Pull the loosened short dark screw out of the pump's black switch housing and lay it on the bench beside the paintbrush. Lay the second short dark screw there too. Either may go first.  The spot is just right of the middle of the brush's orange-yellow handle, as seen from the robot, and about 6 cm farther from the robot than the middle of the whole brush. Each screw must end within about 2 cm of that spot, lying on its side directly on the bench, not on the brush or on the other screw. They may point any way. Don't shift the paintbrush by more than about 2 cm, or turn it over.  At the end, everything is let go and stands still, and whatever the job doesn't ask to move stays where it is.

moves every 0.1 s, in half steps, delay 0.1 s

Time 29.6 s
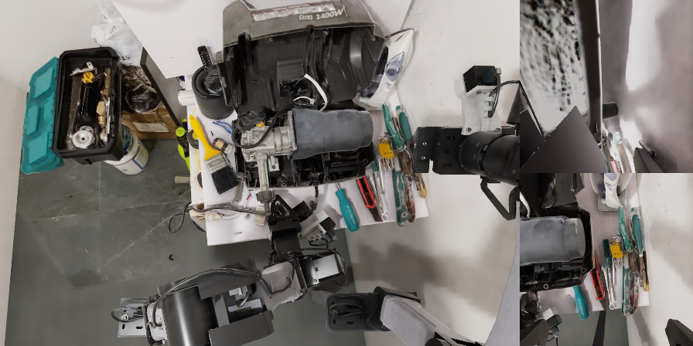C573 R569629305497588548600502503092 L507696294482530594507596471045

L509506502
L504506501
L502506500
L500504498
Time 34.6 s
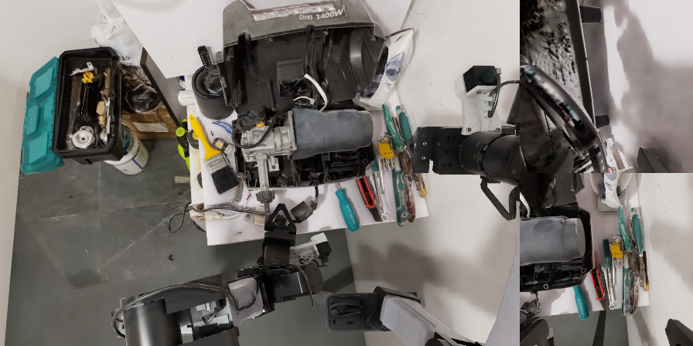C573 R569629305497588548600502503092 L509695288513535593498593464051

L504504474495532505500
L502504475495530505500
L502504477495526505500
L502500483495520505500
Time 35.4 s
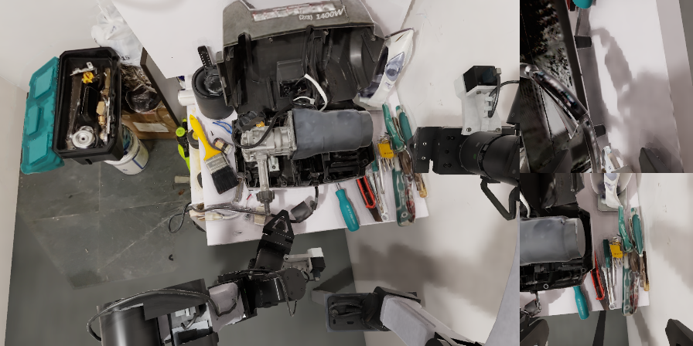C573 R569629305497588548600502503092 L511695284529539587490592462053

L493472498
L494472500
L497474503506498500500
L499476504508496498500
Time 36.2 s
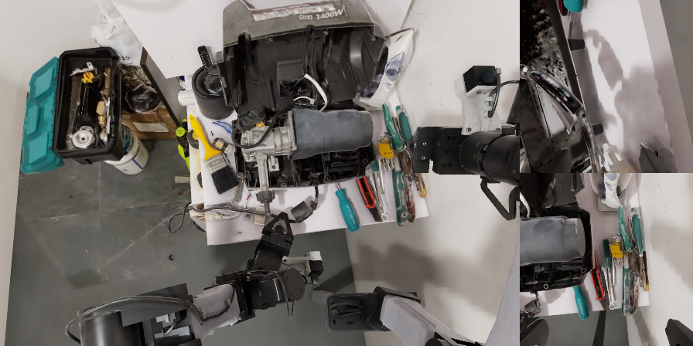C573 R569629305497588548600502503092 L510695282531543585486590459053

L500478506507494494500
L498482509507494494500
L498486507505494497500
L499490504503496497500
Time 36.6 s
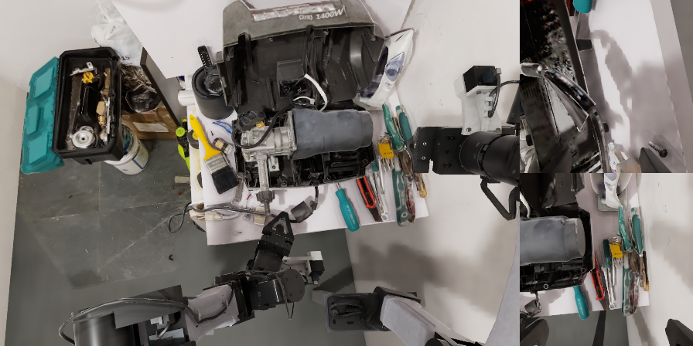C573 R569629305497588548600502503092 L510693282531542586487591461053

L501492504
L503494503
L504496501
L504496501
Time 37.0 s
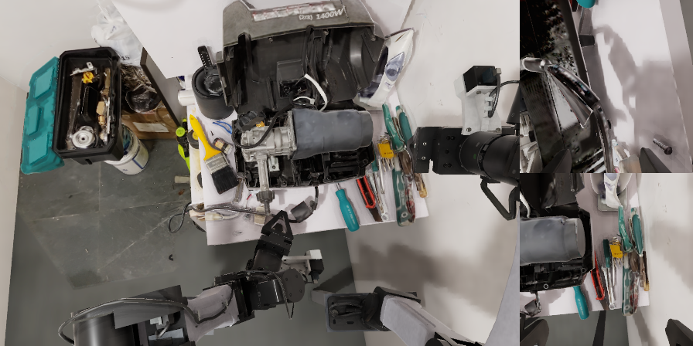C573 R569629305497588548600502503092 L509693283529541587487591462053

L504496501
L504496501
L504496501
L504496501
L504496501
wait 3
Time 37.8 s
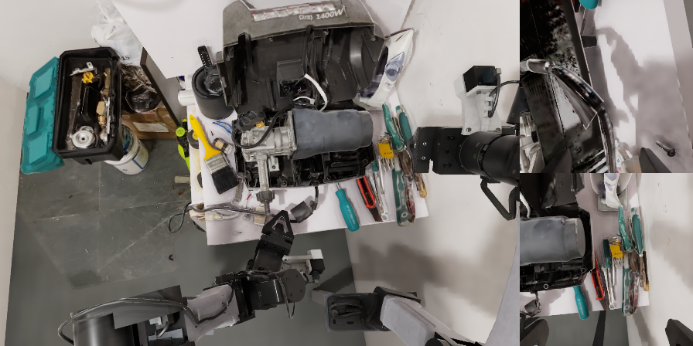C573 R569629305497588548600502503092 L510692283530540587488592462053

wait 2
L498486490497494495500
L493472479491488490500
L488472468484476483500
L475490465477468483500
L463518468470460489500
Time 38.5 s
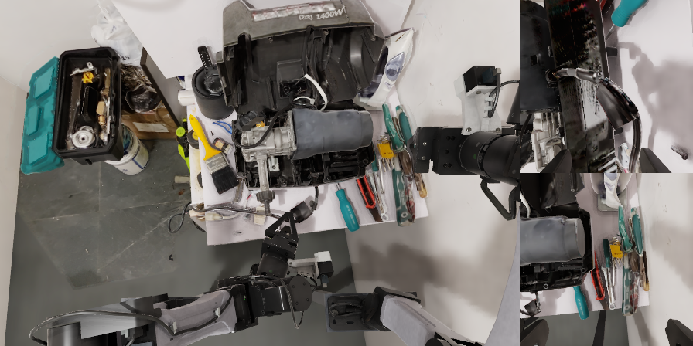C573 R569629305497588548600502503092 L514684280532539586503591458053

L452536473469456493500
L450536481469454491495
L453536487470454489495
L454540491469454491492
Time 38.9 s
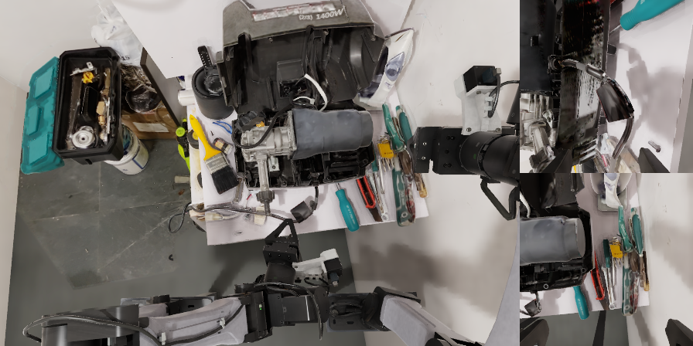C573 R569629305497588548600502503092 L514682276524547585525581448050

L458544490467456492494
L460546487467458492492
L463548484465460490494
L464550486463460491492
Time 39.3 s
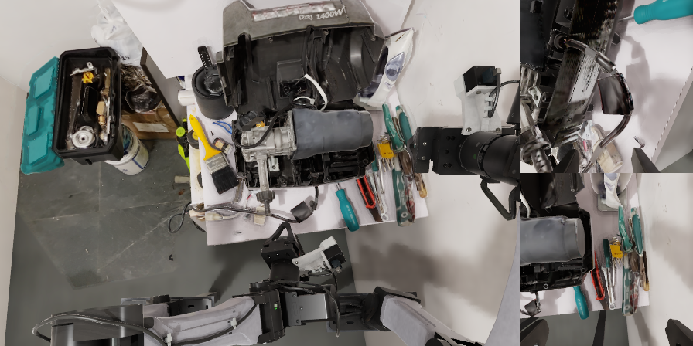C573 R569629305497588548600502503092 L513683275516555582547569445040

L464548488462460489494
L464548488462460489492
L466548486460460489494
L468548485461460491492
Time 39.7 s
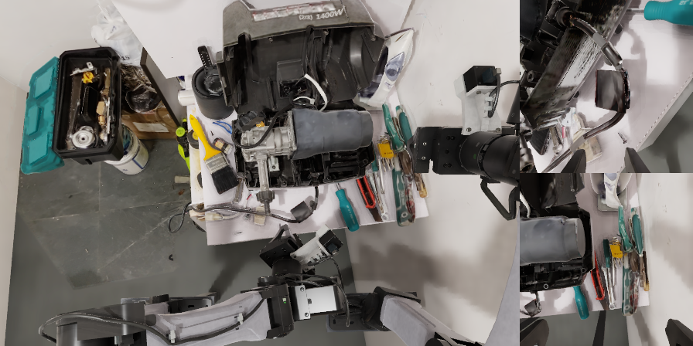C573 R569629305497588548600502503092 L513684275511565575566552446030

L468548485460460489494
L468548485460460489492
L468550485460460489494
L470552487458460490500
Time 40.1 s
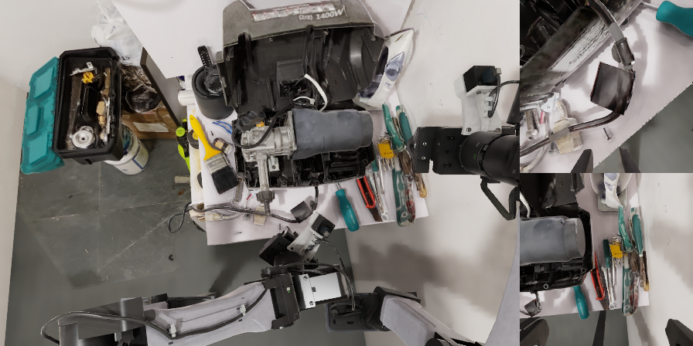C573 R569629305497588548600502503092 L513686275510574567583531453019

L472558488458460490500
L473560490461464491500
L475558490463468493500
L477554489466474494500
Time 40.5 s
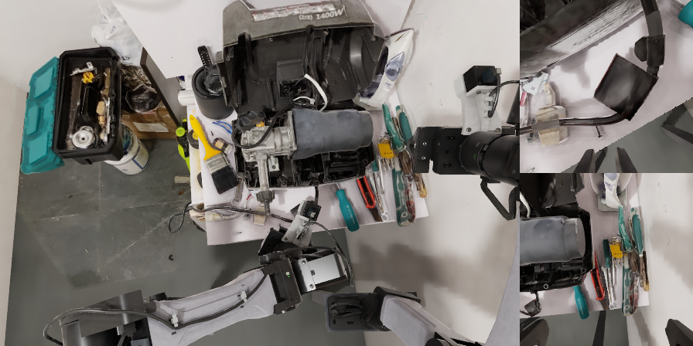C573 R569629305497588548600502503092 L513689276509582557593514467018

L481552490468476496500
L485552489470476495500
L487552491471476493500
L487544489474482496500
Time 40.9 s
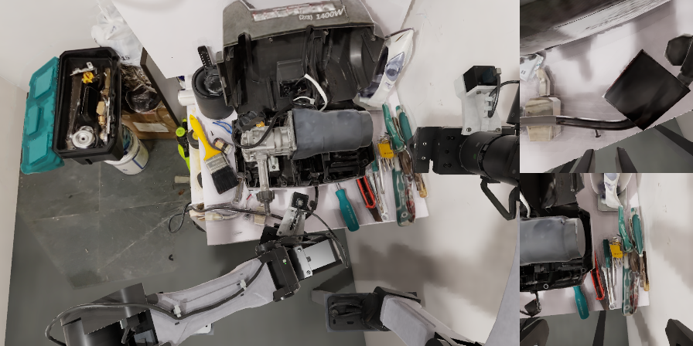C573 R569629305497588548600502503092 L512692277509587549597503478018

L487538489480488501500
L484536485483496506500
L484536483486498510500
L482534486488498511500
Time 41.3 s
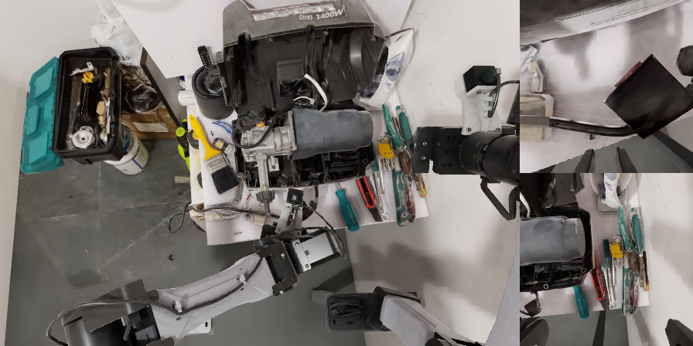C573 R569629305497588548600502503092 L513693277511588546599496483018

L480534486488498511500
L481530488488500511500
L481520490492500508500
L484514492496500507500
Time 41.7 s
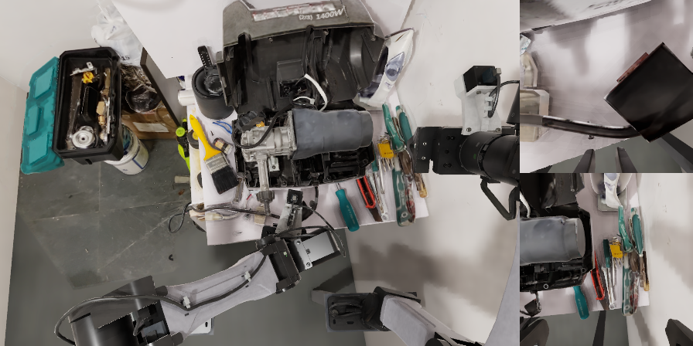C573 R569629305497588548600502503092 L512696277510590543599497484018

L484510492498502507500
L486510493498502507500
L488508495498500507500
L491506496
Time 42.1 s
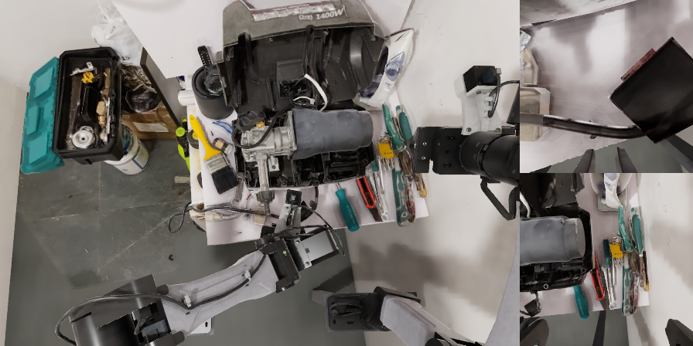C573 R569629305497588548600502503092 L512697276509590542599497484018

L493504498
hold
hold
hold
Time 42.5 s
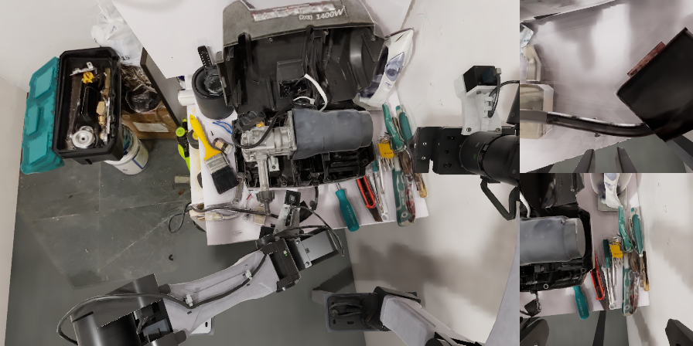C573 R569629305497588548600502503092 L511697276507591541599499484018

hold
L495506505500502500500
L492512510498504500500
L493510512
L499510515
L508510515499506496500
L512512514501506496500
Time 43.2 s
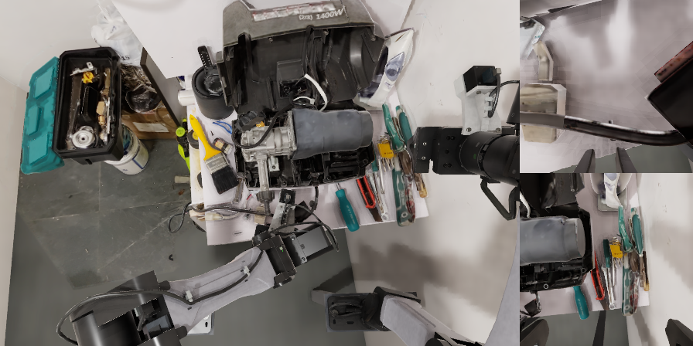C573 R569629305497588548600502503092 L507699277504592539599502485018

L514512515500504494500
L518510514502504493500
L517508512502504493500
L515508509502504493500
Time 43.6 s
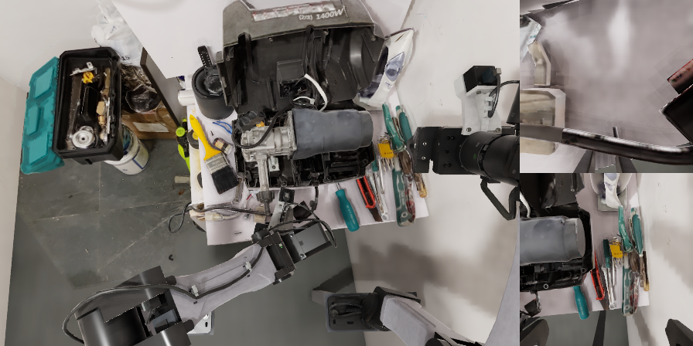C573 R569629305497588548600502503092 L507701278504592539599502484018

L512508507501504496500
L510508506
L508508506
L508508506
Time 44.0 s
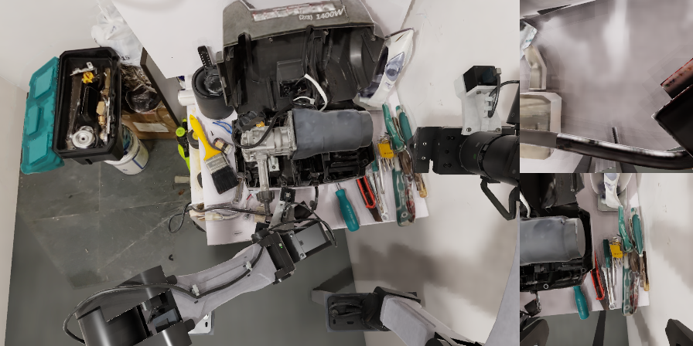C573 R569629305497588548600502503092 L508701278505592539599501484018

L510508506
L507508504
L507508502
L504508501
L504508501
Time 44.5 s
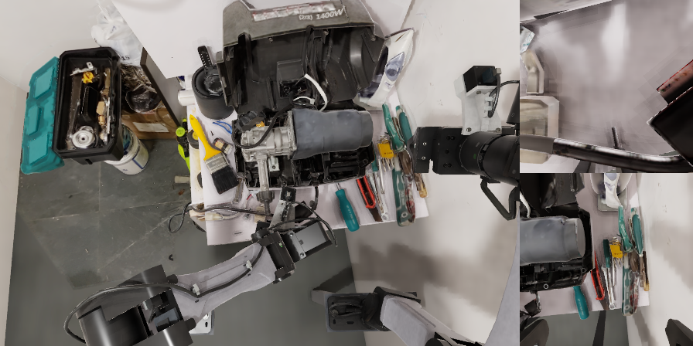C573 R569629305497588548600502503092 L508701279506592540599501483018

L502506500
L502506500
L500506498
L500506498
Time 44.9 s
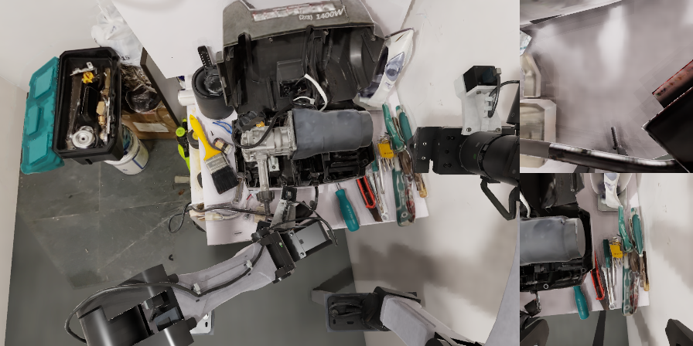C573 R569629305497588548600502503092 L509702279507591540599500483018

L499500496500500500500
L499492496502500500500
L500488494508504498500
L502484493512506497500
L505482495517508496500
L507482496521510495500
L511482501521510495500
L514480507519510493500
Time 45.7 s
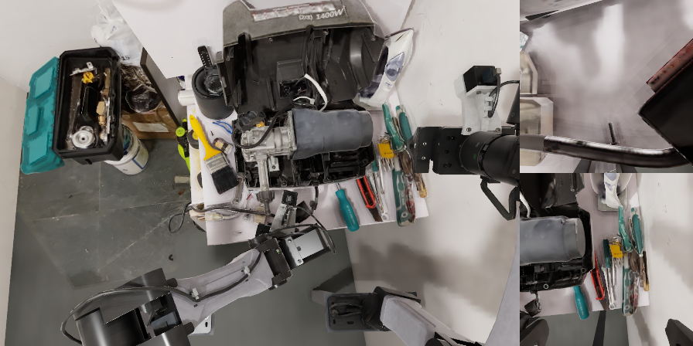C573 R569629305497588548600502503092 L509702278509589545598500480018

L515480511515508494500
L515482513511504493500
L514484515509502494500
L515484517509502494500
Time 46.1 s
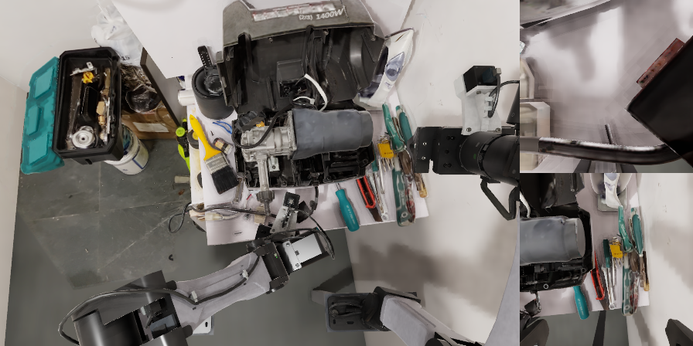C573 R569629305497588548600502503092 L510702279511587547597501476018

L514486515509502496500
L515488517509500496500
L512488516507500496500
L510488514507498496500
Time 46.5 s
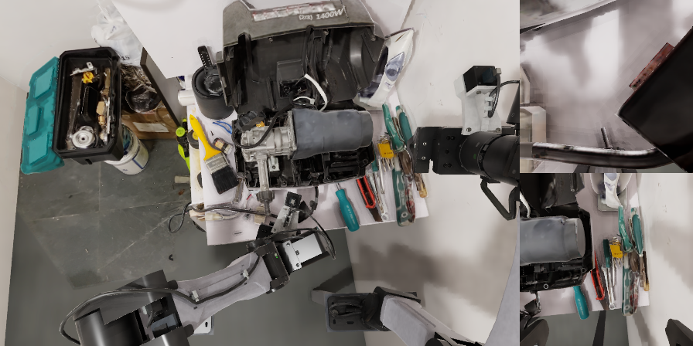C573 R569629305497588548600502503092 L511702279512587548597500475018

L509488512507498496500
L509488512505498497500
L509488512505498497500
L509488512505498497500
L509488512505498497500
L509488512505498497500
L507488511505498497500
L506488509505500497500
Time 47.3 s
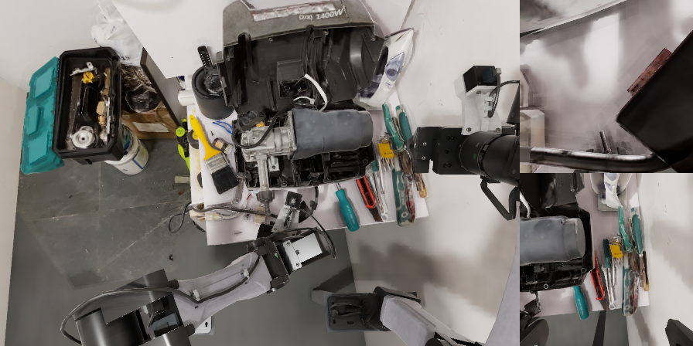C573 R569629305497588548600502503092 L511702280512586549597500475018

L506488509
L506488509
L506490507
L505490505
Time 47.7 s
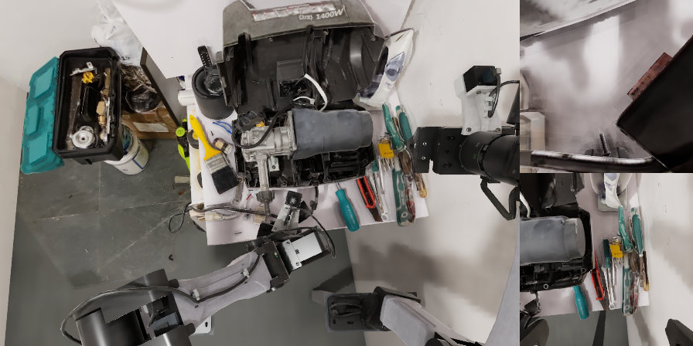C573 R569629305497588548600502503092 L511702280513586549597500475018

L505490505
L505492503
L505492503
L504492501
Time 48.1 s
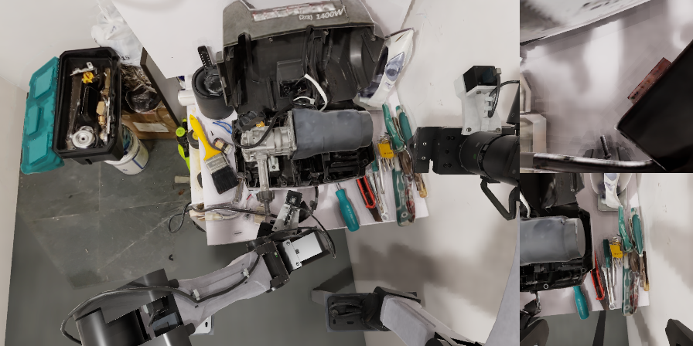C573 R569629305497588548600502503092 L511701280513586550597500475018

L504492501
L504490499
L502488500
L501486498
L500486498
L502488500501500496500
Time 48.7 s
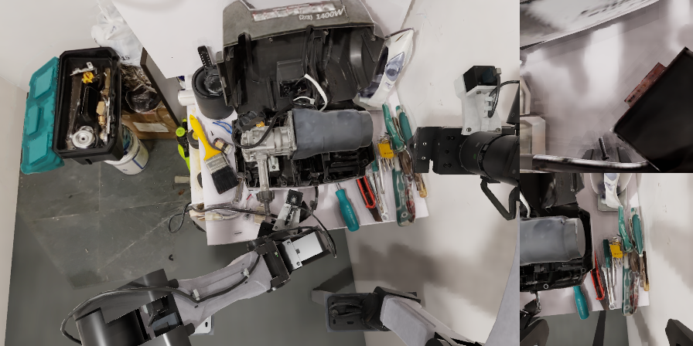C573 R569629305497588548600502503092 L512701281513585550597500475018

L504492499502500493500
L502498500
L500502500501500498500
L496506499
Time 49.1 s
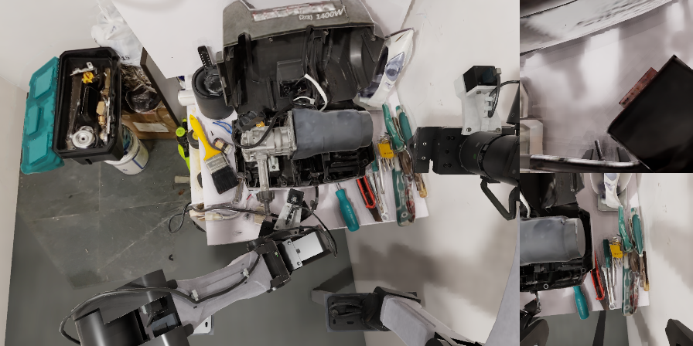C573 R569629305497588548600502503092 L513700281515585551597498475018

L493510498499500502500
L491514498
L491516496
L491516496
L489516497
L488516495
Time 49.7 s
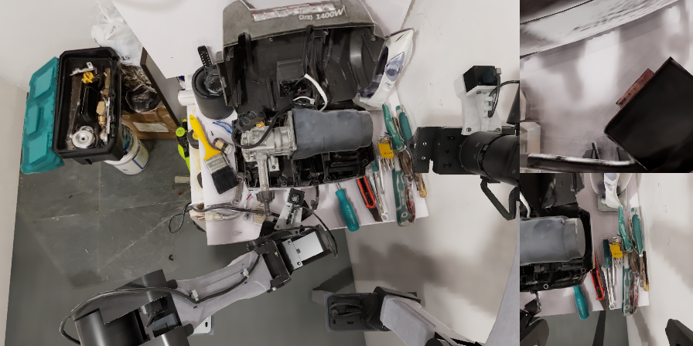C573 R569629305497588548600502503092 L513700282515584552597498475018

L488516495
L486518495497500505500
L486516495497500505500
L488514495497500505500
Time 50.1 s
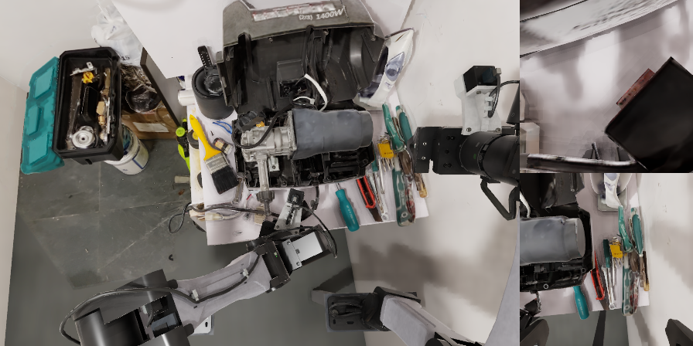C573 R569629305497588548600502503092 L513700282516584552597497475018

L493510496
L495506497
L498504499
hold
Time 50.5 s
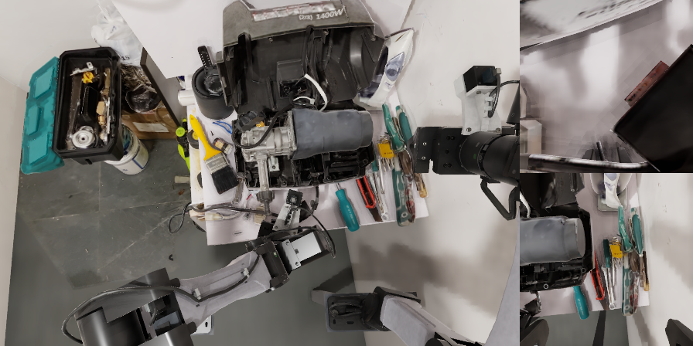C573 R569629305497588548600502503092 L512702281514585551597499475018

hold
L497504497499500502500
L497506497
L497506497
L497506497
L497506497497500503495
L497506497497500503495
L497506497497500503494
L499506496497500503495
L499506494497500503495
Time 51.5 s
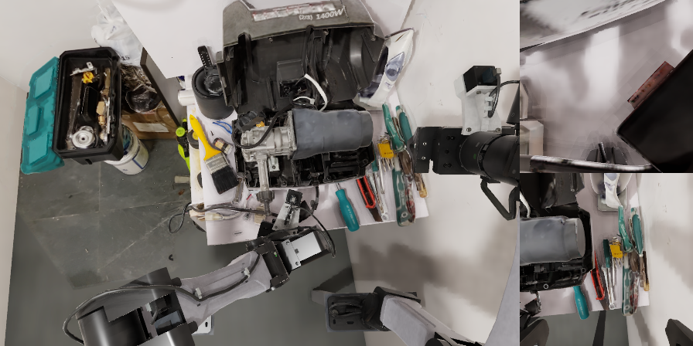C573 R569629305497588548600502503092 L512702282513585552597500475009

L500504494496500501495
L500504494496500501495
L500506494
L500504494
L500504494496500501506
L500504494
L500506494
L500504494
L500504494
L500504494
L500504494
L500504494
L504498493496502499500
L506492492497502497500
L514484488499504494500
L519476485500506492500
L524464482501508487500
L532452478504510483500
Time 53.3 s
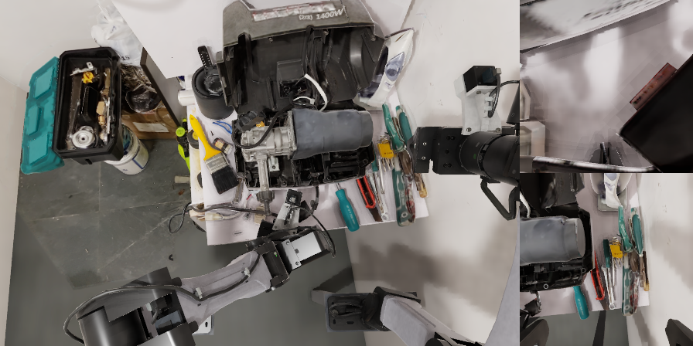C573 R569629305497588548600502503092 L512702282513584552597500475006

L529452483504508483500
L522456490502504485500
L515466494501502487500
L513472495501502489500
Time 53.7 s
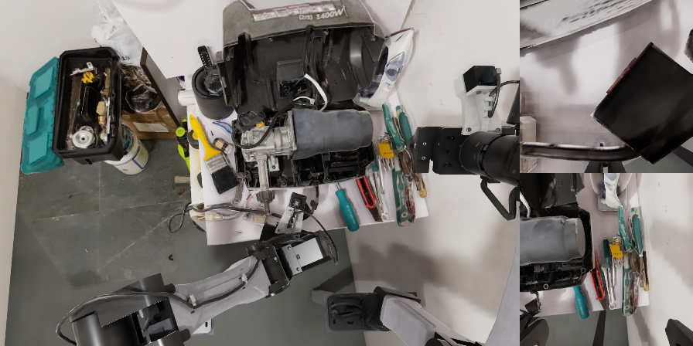C573 R569629305497588548600502503092 L514700280517584552596498472006

L516470496501502489500
L516470496501502489500
L514472497501502489500
L512480497502502491500
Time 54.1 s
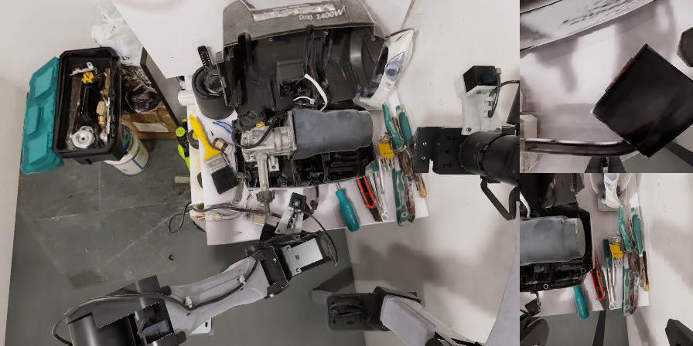C573 R569629305497588548600502503092 L514698279519583552596496472006

L508488500
L504496499
hold
hold
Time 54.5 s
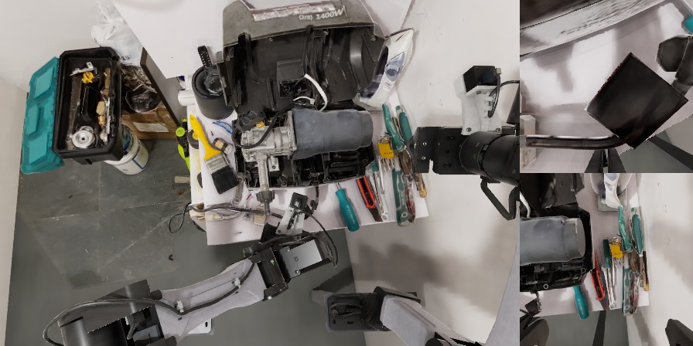C573 R569629305497588548600502503092 L515696279521582552596494471006

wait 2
L496494493
L492488483
L479456481500494498500
L465432484498488499500
L436422493493480498500
L422418501493474496500
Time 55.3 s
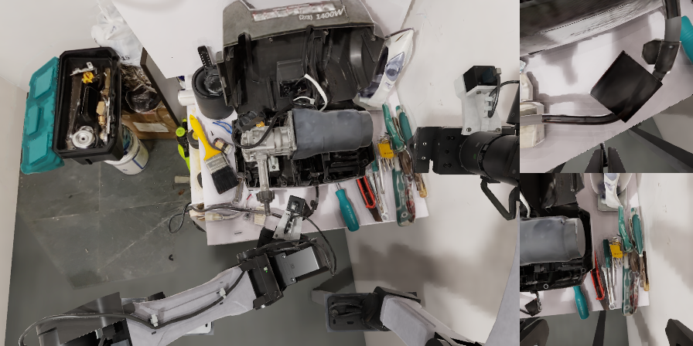C573 R569629305497588548600502503092 L514688276524582552596489472006

L404444505491474496500
L394470512489472499500
L393490510488474501500
L416510502487482505500
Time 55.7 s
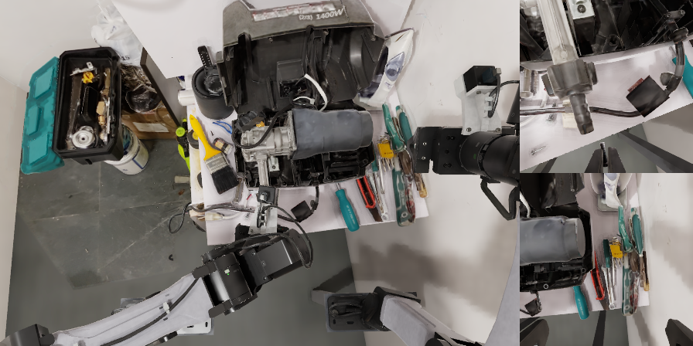C573 R569629305497588548600502503092 L502675278525580555597480485006

L415518498485484506500
L411516499484482504500
L400510504485480499500
L421510499488488501500
